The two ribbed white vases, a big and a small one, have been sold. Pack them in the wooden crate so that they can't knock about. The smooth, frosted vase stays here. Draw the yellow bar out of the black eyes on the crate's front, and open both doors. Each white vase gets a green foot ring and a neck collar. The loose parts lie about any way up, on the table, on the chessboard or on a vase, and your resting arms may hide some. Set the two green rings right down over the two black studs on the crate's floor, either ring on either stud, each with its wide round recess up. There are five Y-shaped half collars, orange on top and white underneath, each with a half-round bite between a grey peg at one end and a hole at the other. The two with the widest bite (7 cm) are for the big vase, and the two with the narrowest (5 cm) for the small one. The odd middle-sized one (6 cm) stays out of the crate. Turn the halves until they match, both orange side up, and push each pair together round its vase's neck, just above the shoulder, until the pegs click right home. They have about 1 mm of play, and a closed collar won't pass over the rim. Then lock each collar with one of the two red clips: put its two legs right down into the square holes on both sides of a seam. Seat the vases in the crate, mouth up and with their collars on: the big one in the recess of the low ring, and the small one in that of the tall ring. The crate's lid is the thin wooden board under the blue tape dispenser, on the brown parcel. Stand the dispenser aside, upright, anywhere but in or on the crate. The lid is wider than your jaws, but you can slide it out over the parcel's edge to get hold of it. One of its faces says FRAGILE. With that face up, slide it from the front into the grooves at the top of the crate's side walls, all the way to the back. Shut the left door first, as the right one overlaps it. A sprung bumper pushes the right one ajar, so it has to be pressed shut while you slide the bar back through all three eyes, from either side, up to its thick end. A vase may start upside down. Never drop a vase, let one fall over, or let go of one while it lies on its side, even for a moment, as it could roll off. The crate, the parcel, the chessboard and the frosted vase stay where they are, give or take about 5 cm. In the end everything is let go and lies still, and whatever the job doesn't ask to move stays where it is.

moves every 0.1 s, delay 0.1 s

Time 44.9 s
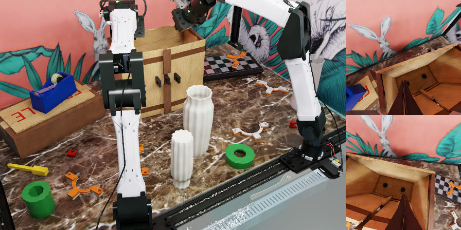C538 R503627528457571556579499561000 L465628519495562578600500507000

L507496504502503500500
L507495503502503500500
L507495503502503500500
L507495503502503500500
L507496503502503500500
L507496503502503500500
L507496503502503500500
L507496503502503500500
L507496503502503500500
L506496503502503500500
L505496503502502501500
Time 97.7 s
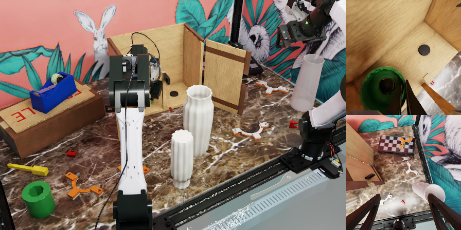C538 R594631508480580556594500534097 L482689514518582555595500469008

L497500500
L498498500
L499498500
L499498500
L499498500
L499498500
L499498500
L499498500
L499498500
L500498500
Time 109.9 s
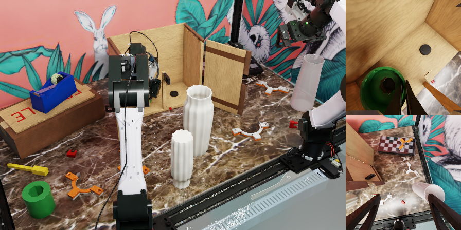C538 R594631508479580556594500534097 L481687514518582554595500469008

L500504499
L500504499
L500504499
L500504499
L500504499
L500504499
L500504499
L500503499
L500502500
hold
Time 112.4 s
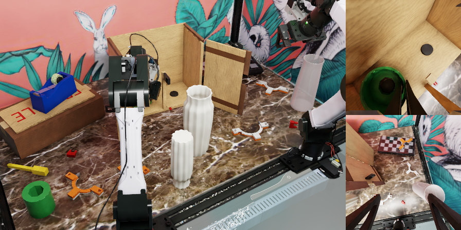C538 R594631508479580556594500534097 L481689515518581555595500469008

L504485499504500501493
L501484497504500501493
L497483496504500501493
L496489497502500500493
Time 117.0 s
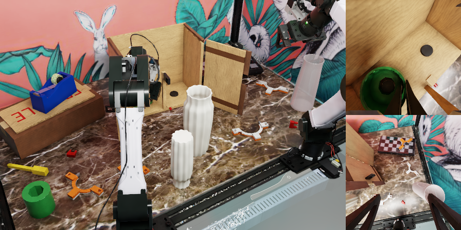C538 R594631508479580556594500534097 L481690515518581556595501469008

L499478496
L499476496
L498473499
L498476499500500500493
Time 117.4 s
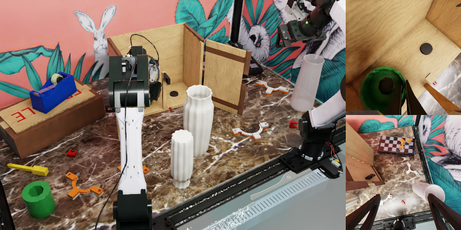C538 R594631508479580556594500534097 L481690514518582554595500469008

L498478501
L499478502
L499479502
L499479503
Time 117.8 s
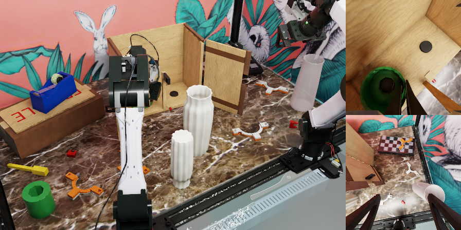C538 R594631508479580556594500534097 L481690513518583552595499469008

L499479503
L499479503
L499479503
L499479503
L499479503
L499480504503500500493
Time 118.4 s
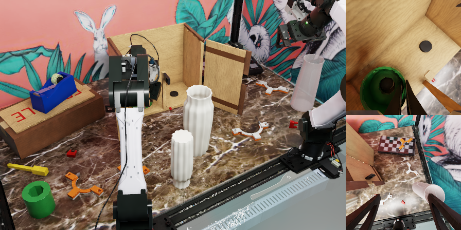C538 R594631508479580556594500534097 L481689513518584552595499469008

L499483504503500500493
L499488503
L499492501
L499492501
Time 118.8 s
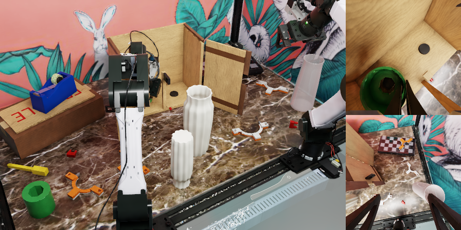C538 R594631508479580556594500534097 L481687514518583553595499469008

L499492502
L499492502
L499492502
L499491502
L499491502
L499491502
L499492502
L499491502
L499492502
L499493502
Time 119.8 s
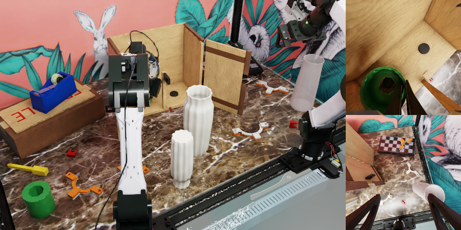C538 R594631508479580556594500534097 L481686514518583553595499469008

L499494502
L499494502
L499494502
L499494502
L499500502
L500506502
L500510502
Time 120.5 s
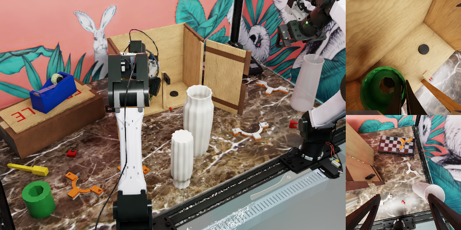C538 R594631508479580556594500534097 L481685514518583553595500469008

L501513501
L501515500
L501517498
L501517498
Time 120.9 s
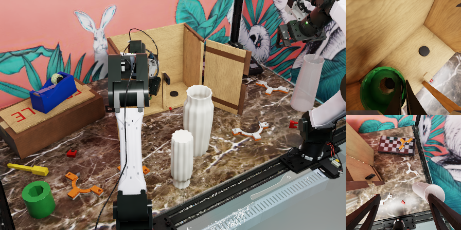C538 R594631508479580556594500534097 L481685515518581555595501469008

L501518497
L501519496
L501517496
L501513496
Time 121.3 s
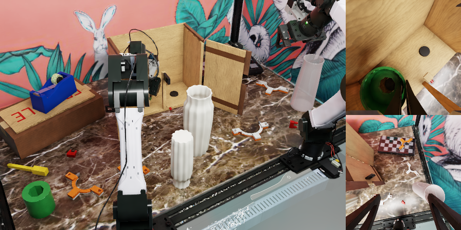C538 R594631508479580556594500534097 L481685515518581556595501469008

L501511497
L501512497
L501512497
L501512497
L501512497
L501512497
L501511498
L501511498
L501509499
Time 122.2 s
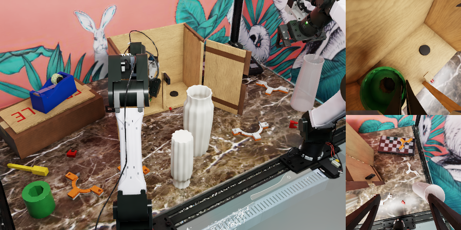C538 R594631508479580556594500534097 L481686514518582555595501469008

L500509499
L501509499
L501509499
L500509499
L501509499
L500509499
L500509499
L501509499
L500509499
L500509499
L501509499
L500509499
L500509499
L501509499
L500509499
L500509499
L500509499
L500509499
L500509499
L500509499
L501509498
L501508498
L500507499
L500506500
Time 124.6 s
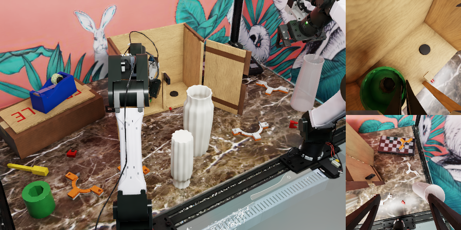C538 R594631508479580556594500534097 L481687514518582555595500468008

L500506500
L500505500
L500506500
L500506500
L500506500
L500506500
L500506500
L500505500
L500503500
hold
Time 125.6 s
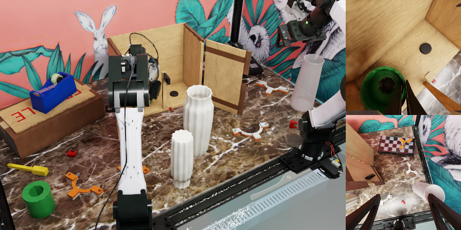C538 R594631508479580556594500534097 L481689514518582554595500468008

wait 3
L500500502501500500494
L500501502
L500502501
L500504500
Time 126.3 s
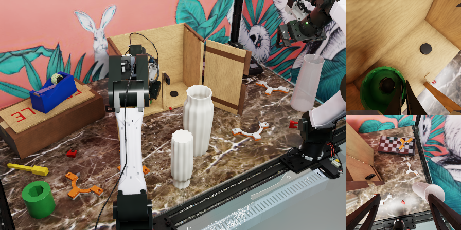C538 R594631508479580556594500534097 L481688514518582555595500468008

L500506499
L500507499
L500508499
L497506499
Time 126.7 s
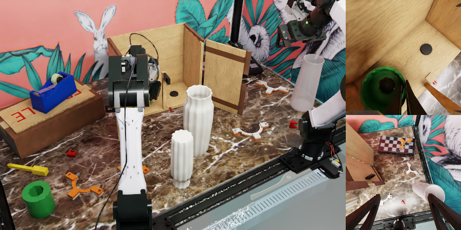C538 R594631508479580556594500534097 L481689515518581555595500468008

L495503499500499500494
L496494498501499500494
L500487497503498500494
L504486500503499500494
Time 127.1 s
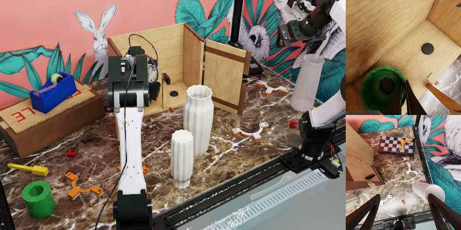C538 R594631508479580556594500534097 L480690515518581556595501469008

L507486503
L507493502499499500493
L504499501497498500493
L499498502497499501493
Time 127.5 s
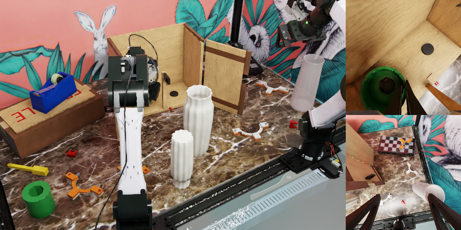C538 R594631508479580556594500534097 L480689515518581556595501469008

L494499502
L493492499500499501494
L495482497503500501494
L499482497504499501494
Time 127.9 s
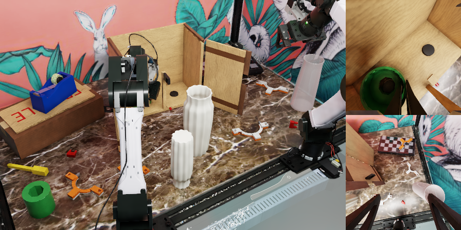C538 R594631508479580556594500534097 L480690516518581555595500469008

L503482498504498501494
L503488498502498500494
L502494498500498500494
L500488498
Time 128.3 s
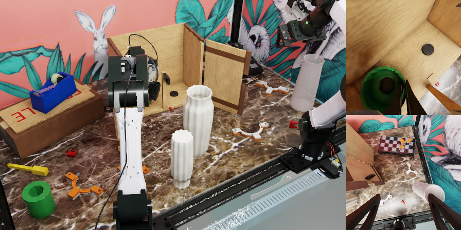C538 R594631508479580556594500534097 L480690515518581556595501469008

L500483497
L501488497
L501492497
L501495497499499501494
L500498496
L500500496
L500503496498500500494
L501506496
L502506496
L502506496
L502506496
L502506496
L502506496
L502506496
L502506496
L501506495
L500506495
L500506495
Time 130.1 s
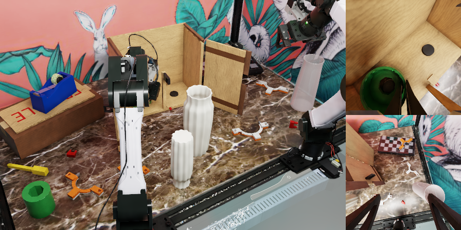C538 R594631508479580556594500534097 L480690515518580557595501469008

L500506495497500500494
L500506495497500500494
L500506495497500500494
L500506495497500500493
L500498497498500500494
L500491499500500500493
L500485500
L500480500
L501480497499500500494
L501480495498499500494
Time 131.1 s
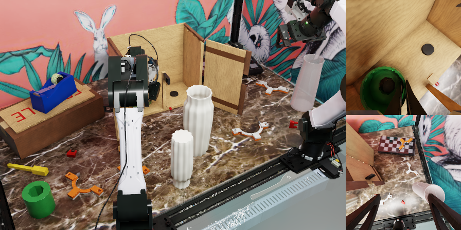C538 R594631508479580556594500534097 L480690515518581556595501468008

L501479496
L502477498
L502472502
L501474503
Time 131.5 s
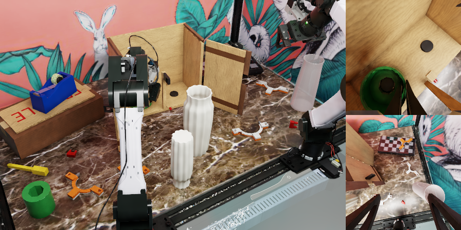C538 R594631508479580556594500534097 L481690513518583553595500468008

L500477503
L500478503
L500477503
L500477503
L500477503
L500478503
L500477503
L500477503
L500478503
L500477503
L500477503
L500477503
L500477503
L500478503
L500500500500500500494
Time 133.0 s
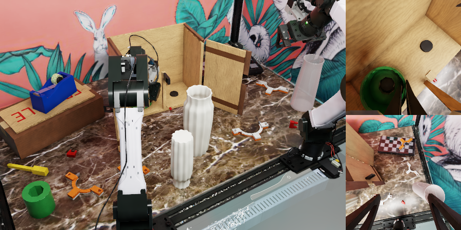C538 R594631508479580556594500534097 L481690513518583553595499468008

L500500500
hold
hold
hold
L500500500
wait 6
L500503499
L500505499499500500493
L500507499
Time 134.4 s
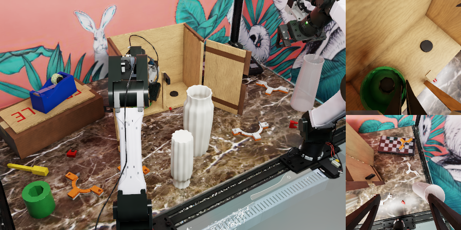C538 R594631508479580556594500534097 L481690513518583553595500468008

L500509498497500500494
L500511498497500500494
L500513497496500500494
L500509498497500500494
L500504499498500500494
L500505499
L500505499
L500505499
L500505499
L500505499
L500504499
L500504499
L500504499
L500504499
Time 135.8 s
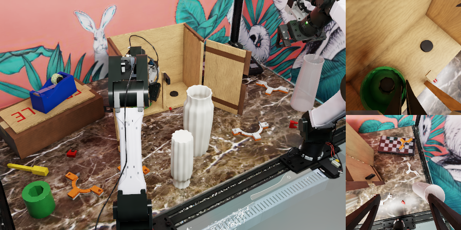C538 R594631508479580556594500534097 L481690513518583553595500468008

L500504499
L500504499
L500504499
L500504499
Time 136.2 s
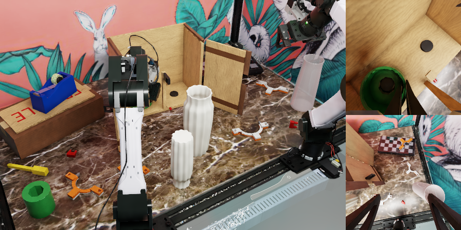C538 R594631508479580556594500534097 L481690513518583552595499468008

L500506500
L500507501
L500507502500500500494
L500507502
L500505501
L500503500
L500503500
L500503500
L500503500
L500503500
L500503500
L500503499
L500503500
L500503500
L500503499
L500503499
L500503499
L500503499
L500503499
L500503498499500500514
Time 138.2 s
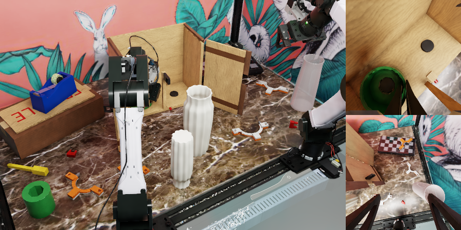C538 R594631508479580556594500534097 L481691514518583552595499468008

L500504497499500500513
L500499497498500500510
L500491499
L500482499
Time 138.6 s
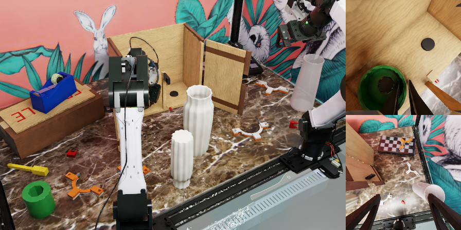C538 R594631508479580556594500534097 L481692513518584551595499468019

L500473500500500500500
L501465499
L502458499503499500500
L505457489502499500500
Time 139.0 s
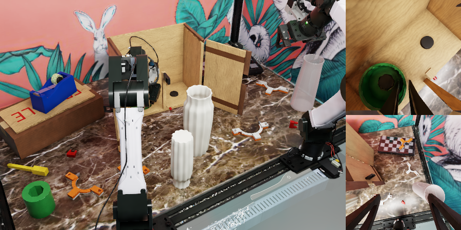C538 R594631508479580556594500534097 L481691511518586548595498468019

L508457480502499500500
L509459480
L512457481503500500500
L511453485506500500500
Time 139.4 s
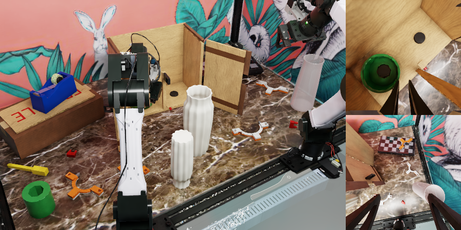C538 R594631508479580556594500534097 L483686505518587546595497468019

L508452490507500500500
L505451494509500500500
L503458502509500500500
L503467503508500500500
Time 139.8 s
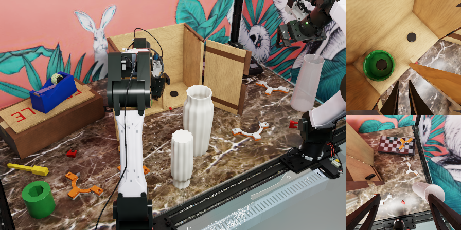C538 R594631508479580556594500534097 L485679501519586547595497468019

L502474503506500500500
L501476502506500500500
L501475503506500500500
L501475504506500500500
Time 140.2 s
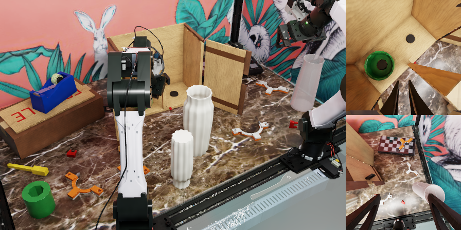C538 R594631508479580556594500534097 L486678501519586547595497468019

L501474505507500500500
L501474505507500500500
L501473505507500500500
L501473505507500500500
L501473505507500500500
L501474505507500500500
L501473505507500500500
L501475505506500500500
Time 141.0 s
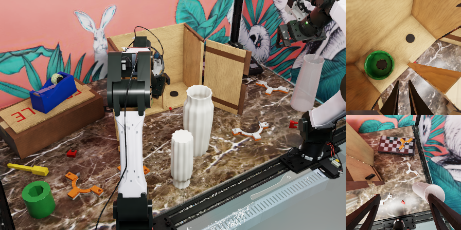C538 R594631508479580556594500534097 L486677501519586547595497468019

L501478505506500500500
L501480505505500500500
L501480505505500500500
L501480505505500500500
L500480505506500500500
L500479505506500500500
L500480505505500500500
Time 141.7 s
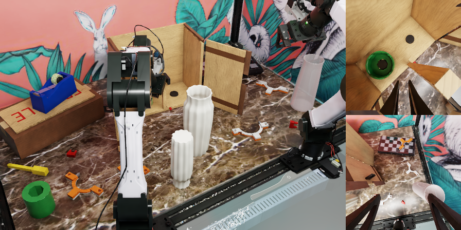C538 R594631508479580556594500534097 L486676501519586548595497468019

L500483505505500500500
L500485505504500500500
L500485505504500500500
L500485505504500500500
L501485505504500500500
L500485505505500500500
L500485505504500500500
L500485505504500500500
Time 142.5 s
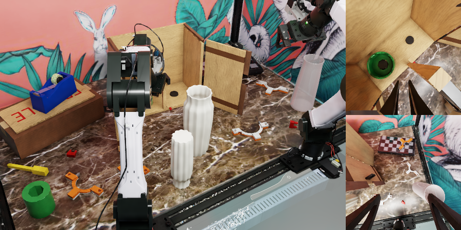C538 R594631508479580556594500534097 L486675501519585549595498468019

L500487505504500500500
L500487505504500500500
L500487505504500500500
L500487505504500500500
L500487505504500500500
L500488505504500500500
L500490504503500500500
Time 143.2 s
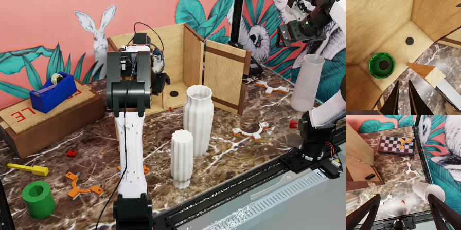C538 R594631508479580556594500534097 L486674501519585550595498468019

L500494503
L500498502
hold
hold
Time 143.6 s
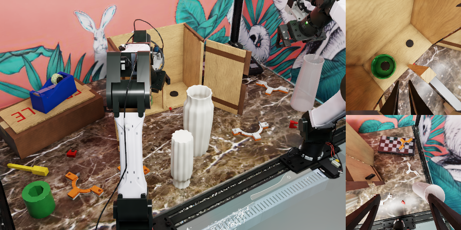C538 R594631508479580556594500534097 L486672502519584551595499468019

R491501487498495506491 L500495493499497501500
R481502475496490512491 L499490485497495502500
R481502474495490512495 L499490485496495502500
R477493466495488514485 L498481478496493503500
R473484462496487516485 L497474473495492503500
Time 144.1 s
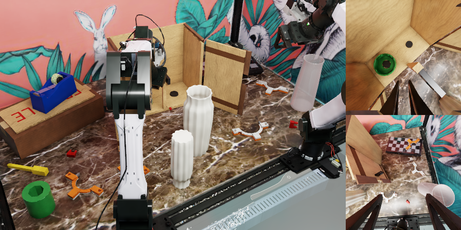C538 R590630503469578554591508541085 L486667500516584552595500470019

R467475456494488520474 L496464467495490504518
R464467453494489523482 L495456463495488504518
R461464454491489524473 L492455459495486505529
R460465455489489524482 L489460454493484505519
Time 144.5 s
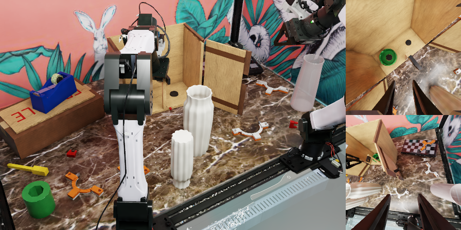C538 R581622492450572548583524551052 L487652491510584553597502478040

R458463461488488524475 L484464449492483506528
R457461466489488524485 L481465447492481506519
R458460467488488524492 L476468446493481506528
R458460469488488523500 L472471446494480506519
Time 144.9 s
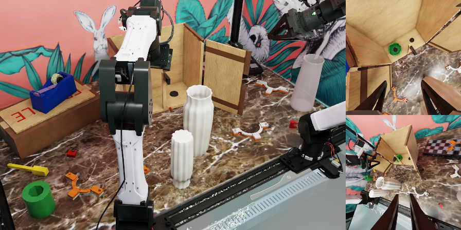C538 R568611479428561533566545560024 L485636478500584554600505492076

R461466473487489521500 L468485448493481506517
R464471478486490519500 L467497452492481506508
R471478486488493515500 L471506462491485505500
R476482489490494513500 L472512468492486505500
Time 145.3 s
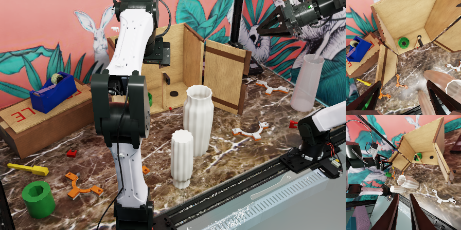C538 R557602469414549514546563563024 L478625464489584553599508507097

R479484490492494512500 L473513472492488504500
R480484489493493512500 L474512472493488504500
R481482488494492512500 L475507473495489504500
R483481488494491512500 L474509471496489504500
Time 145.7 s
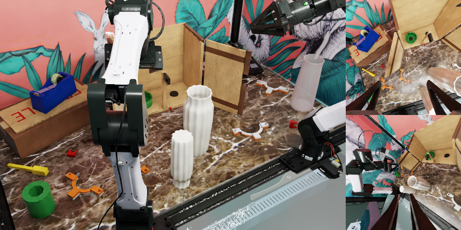C538 R551599465409540504535573560024 L472624455482585550598510517097

R484481488495491512500 L473511470496489504500
R485483488495490512500 L471513469496489504500
R485484487495489512500 L471513471496489503500
R486482487494488514500 L468514470498490503500
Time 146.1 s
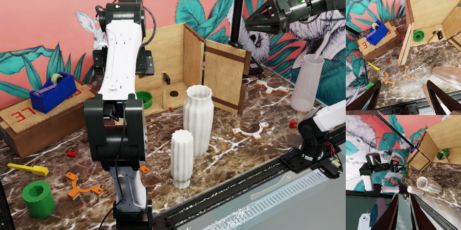C538 R547595461405531494522579558024 L466623446476583550596511527097

R486480487494486515500 L466516469499491503500
R489482488495487514500 L471515475500494502500
R493482490497488514500 L474515479501495502500
R496484493497488514500 L474517482501496502500
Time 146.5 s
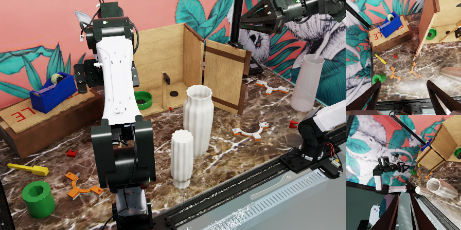C538 R543591458404518479504585553024 L455625433468581549591512539097

R498485495498488514500 L470522479500494501500
R499487496499491511500 L478517486500497501500
R500490500501494509500 L478517487500497501500
R500494504502497508500 L476519487501497501500
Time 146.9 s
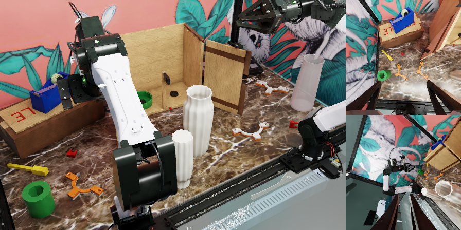C538 R542589457405509471493586550024 L448628425463579548587512547097

R500500510502499507500 L470524481501494501500
R500501509502500505500 L476520486500496501500
R501498505502500504500 L478519489501497501500
R501496502503499503500 L477520490502496501500
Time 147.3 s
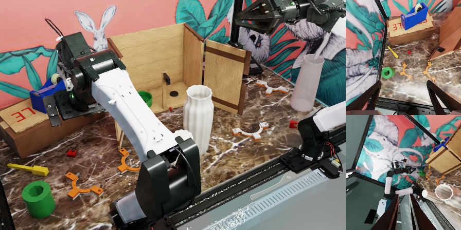C538 R541590459405504470488586550024 L440633417457578546582513556097

R501498501 L472525485502493501500
R501499502 L472524483502493501500
R500499502 L471523485503493501500
R500499503 L471525485503492501500
